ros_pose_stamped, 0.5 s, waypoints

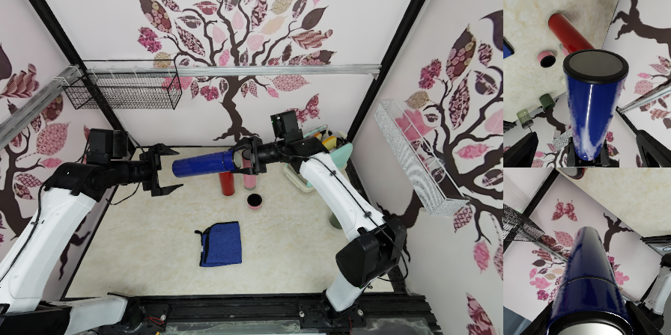R 355 -12 340, 12 92 -38, -82 -12 -56, 63. L 336 159 324, 53 -60 -60, 80 12 59, 90. Camera -58 -56 798, 64 -1 -77, -2 -100 0
right_pose: {position: {x: 0.3549, y: -0.0118, z: 0.3396}, orientation: {x: -0.717, y: 0.418, z: 0.213, w: 0.516}}
right_gripper: {position: 0.0631}
left_pose: {position: {x: 0.3364, y: 0.1593, z: 0.3236}, orientation: {x: 0.661, y: 0.602, z: -0.003, w: 0.447}}
left_gripper: {position: 0.0898}

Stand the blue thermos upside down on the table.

right_pose: {position: {x: 0.3549, y: -0.0118, z: 0.3396}, orientation: {x: -0.717, y: 0.418, z: 0.214, w: 0.515}}
right_gripper: {position: 0.0219}
left_pose: {position: {x: 0.3805, y: 0.1158, z: 0.2841}, orientation: {x: 0.670, y: 0.593, z: 0.006, w: 0.446}}
left_gripper: {position: 0.0910}
